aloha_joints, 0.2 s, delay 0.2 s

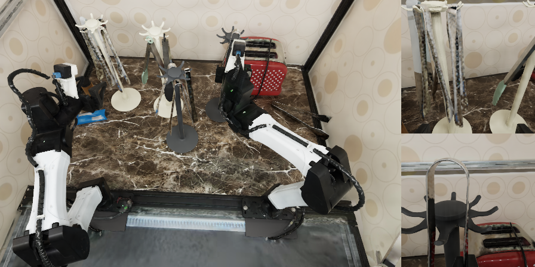R joints 40 79 60 24 46 -4, 395 -136 369, 99 -11 5, -11 -99 -1, 3. L joints 18 43 43 -9 32 5, 301 310 322, 96 -25 -14, -25 -97 1, 73. Camera -158 -40 862, 48 0 -88, 4 -100 2
[0.309, 0.758, 0.755, -0.161, 0.556, 0.093, 0.80, 0.694, 1.379, 1.048, 0.417, 0.804, -0.064, 0.03]

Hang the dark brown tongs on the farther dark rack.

[0.309, 0.758, 0.755, -0.161, 0.556, 0.093, 0.80, 0.691, 1.412, 0.970, 0.506, 0.780, -0.091, 0.00]
